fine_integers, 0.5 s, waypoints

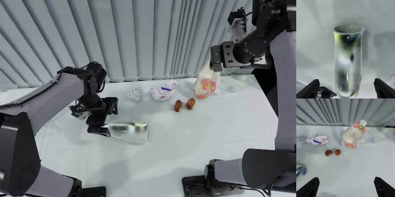R 278 -275 304, 48 -1 -88, 0 -100 1, 92. L 231 104 87, -8 -27 -96, 96 -28 0, 92. Camera -90 -1 688, 57 -6 -82, -10 -99 0
27849,-27465,30371,30354,51,7695,9200,23140,10404,8652,23608,17730,-3438,9200

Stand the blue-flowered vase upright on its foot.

27848,-27464,30372,30354,51,7695,9200,22864,8718,3497,23516,17682,-3380,9200
